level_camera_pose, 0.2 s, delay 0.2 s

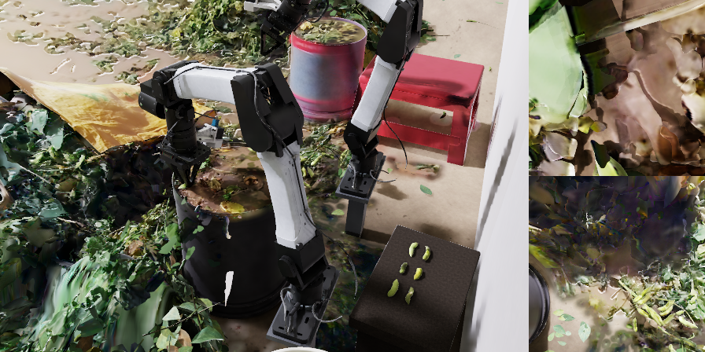R 18 544 1286, -44 88 18, 38 0 93, 94. L -170 717 945, 1 100 -1, 79 -1 -61, 12. Camera 1048, 0 60 80, 100 0 0
R504636571456588518538500593094 L458679486501600499579499439012

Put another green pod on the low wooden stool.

R504636571456588518538500593095 L458668487500600499578499438011
